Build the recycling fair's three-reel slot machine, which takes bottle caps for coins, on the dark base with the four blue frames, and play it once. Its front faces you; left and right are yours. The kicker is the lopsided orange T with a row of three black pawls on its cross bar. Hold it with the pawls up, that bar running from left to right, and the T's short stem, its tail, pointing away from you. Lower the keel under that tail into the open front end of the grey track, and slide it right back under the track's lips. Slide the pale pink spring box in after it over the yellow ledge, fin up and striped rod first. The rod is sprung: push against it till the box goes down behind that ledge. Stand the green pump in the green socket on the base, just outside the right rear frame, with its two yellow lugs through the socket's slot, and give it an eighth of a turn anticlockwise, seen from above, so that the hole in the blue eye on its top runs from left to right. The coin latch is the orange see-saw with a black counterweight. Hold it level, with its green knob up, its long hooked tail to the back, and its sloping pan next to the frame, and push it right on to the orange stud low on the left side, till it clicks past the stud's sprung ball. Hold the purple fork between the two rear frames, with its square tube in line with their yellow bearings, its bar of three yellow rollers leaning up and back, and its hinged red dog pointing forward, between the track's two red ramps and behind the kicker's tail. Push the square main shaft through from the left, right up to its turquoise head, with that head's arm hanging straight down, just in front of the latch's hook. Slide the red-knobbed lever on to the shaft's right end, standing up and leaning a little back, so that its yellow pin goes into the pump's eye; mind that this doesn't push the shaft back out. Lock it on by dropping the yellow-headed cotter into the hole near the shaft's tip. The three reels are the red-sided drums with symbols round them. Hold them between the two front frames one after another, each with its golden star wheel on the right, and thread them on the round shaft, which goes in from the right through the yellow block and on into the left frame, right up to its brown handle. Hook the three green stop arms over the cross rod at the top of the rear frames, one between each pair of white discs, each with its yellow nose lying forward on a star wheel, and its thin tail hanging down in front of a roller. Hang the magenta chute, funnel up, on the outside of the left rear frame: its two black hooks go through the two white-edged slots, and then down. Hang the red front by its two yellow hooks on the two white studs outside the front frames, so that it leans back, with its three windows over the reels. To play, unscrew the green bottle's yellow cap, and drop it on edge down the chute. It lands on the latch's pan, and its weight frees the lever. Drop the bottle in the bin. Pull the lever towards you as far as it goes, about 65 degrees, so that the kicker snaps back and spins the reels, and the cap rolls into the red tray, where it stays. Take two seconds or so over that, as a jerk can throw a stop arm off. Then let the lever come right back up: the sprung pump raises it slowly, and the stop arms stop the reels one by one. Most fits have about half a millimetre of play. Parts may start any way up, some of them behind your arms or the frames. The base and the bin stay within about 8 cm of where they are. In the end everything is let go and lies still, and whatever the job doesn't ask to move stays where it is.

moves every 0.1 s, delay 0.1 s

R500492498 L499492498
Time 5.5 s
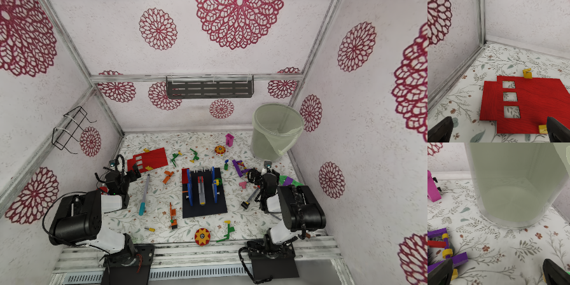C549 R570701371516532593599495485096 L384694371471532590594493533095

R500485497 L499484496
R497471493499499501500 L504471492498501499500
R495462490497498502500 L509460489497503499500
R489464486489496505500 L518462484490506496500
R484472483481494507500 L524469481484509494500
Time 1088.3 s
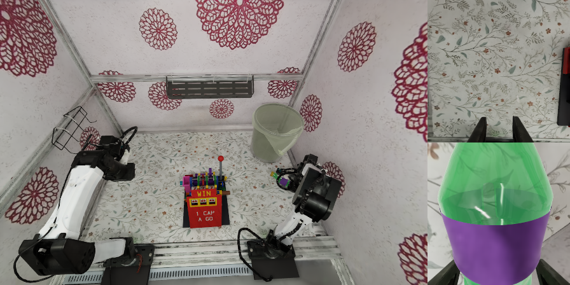C549 R614715356513597522552474582081 L410666341500595531600499504025

hold
hold
hold
R500500500500499500460
R500500500500499500460
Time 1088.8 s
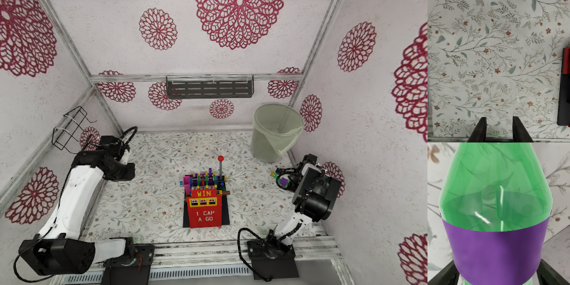C549 R614715356513597522552474581072 L410666341500595531600499504025

R500500500500499500460
R500500500500499500460
R500500500500499500460
R500500500500499500460
R500498500
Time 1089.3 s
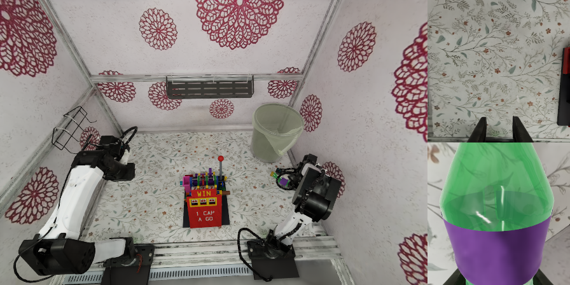C549 R614715356513597522552474582057 L410666341500595531600499504025

R500497500
R500488500
R499479500
R500467500
R501455502
R502459503503500498490
R501470502502500498490
R499483499
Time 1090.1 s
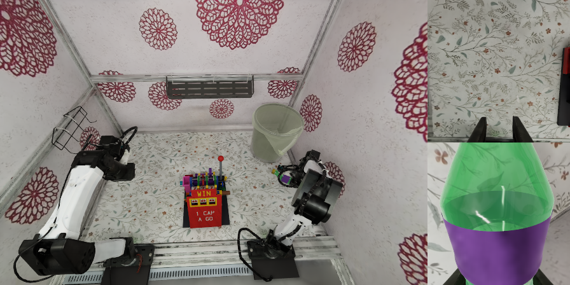C549 R614708356513597522552475582057 L410666341500595531600499504025

R500487500
R501486502
R502486503
R502487503503500498490
R502490502
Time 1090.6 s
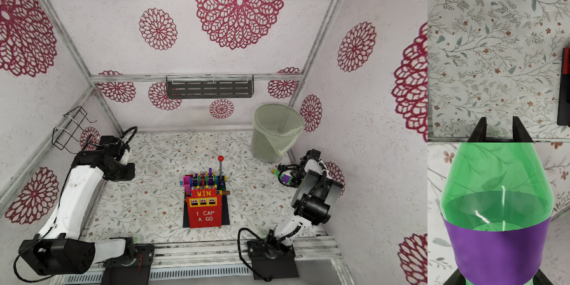C549 R613706356512597520552476582057 L410666341500595531600499504025

R501493501
R501497501
hold
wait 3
R497500496501499502490 L506498500502504501506
R495500491502499503490 L513497499503509502506
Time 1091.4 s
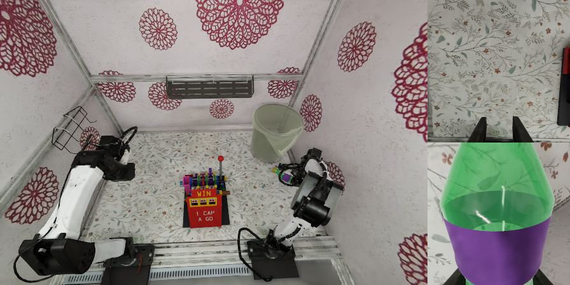C549 R614704356513597522551474582057 L410666341500595531600499504026

R484499481505496507490 L522493499505515504508
R472501471507494511490 L529491499506520506506
R475503476506494510490 L520493500505515506500
R470503480508492512490 L518493502506515506506
R464503481510490514490 L518492503507516506505
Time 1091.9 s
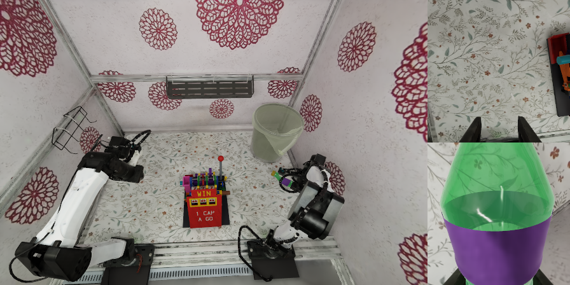C549 R609701349507595529550472582057 L420664340503594534599503484037

R464506479509490514490 L517491504508514506500
R460502482511489516490 L523490504509517506506
R455501485512488518490 L525489504509519507506
R461503488509490516490 L519491505508515506500
R456502490510489518490 L521490505509517506506
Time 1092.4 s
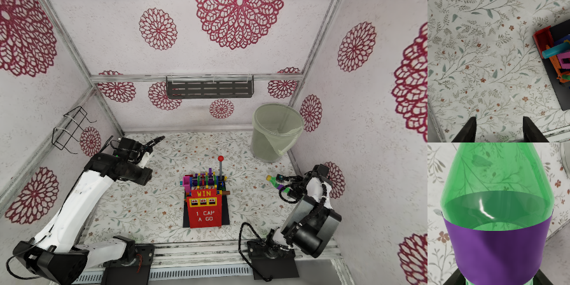C549 R598700341491591540546468583057 L429662339505592538592511463046

R453501492512488520490 L524488506510518506506
R445501492514486523490 L530487506511522507500
R441498494515485524490 L534486506512524507500
R440496498516485525490 L534487508512524507500
R439495499516486525490 L534489509512524507500
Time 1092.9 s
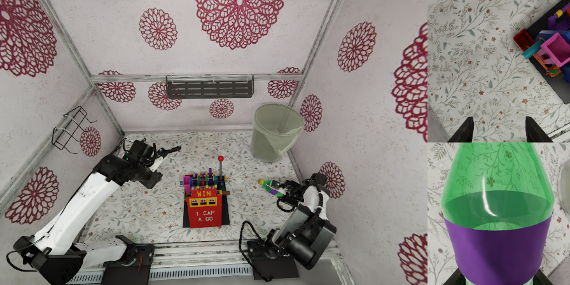C549 R584699338469581550540464584057 L440660339509590543577521440052

R439494502516486526490 L535490509512524507500
R440491505517486526490 L536491509512524507500
R443489511518487525490 L537490509512524507500
R445488515518487525490 L537490510512524507500
R460489513513491520490 L526491510510517505500
